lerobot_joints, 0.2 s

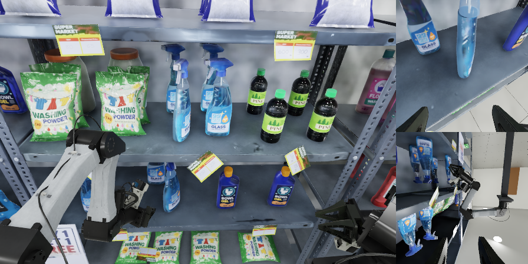R joints -56 144 49 -63 -48 17, 160 -325 344, 28 93 -25, -96 29 -1, 37. L joints -13 174 56 83 17 10, 395 173 160, 71 -45 -54, -53 -85 1, 77. Camera -200 58 873, 83 -10 -55, -10 -99 3
{"right_j1.pos": -56.4, "right_j2.pos": 144.4, "right_j3.pos": 49.3, "right_j4.pos": -62.8, "right_j5.pos": -48.1, "right_j6.pos": 16.5, "right_grip.pos": 41, "left_j1.pos": -12.6, "left_j2.pos": 173.7, "left_j3.pos": 56.2, "left_j4.pos": 82.9, "left_j5.pos": 16.9, "left_j6.pos": 10.5, "left_grip.pos": 83}

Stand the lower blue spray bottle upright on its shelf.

{"done": true}
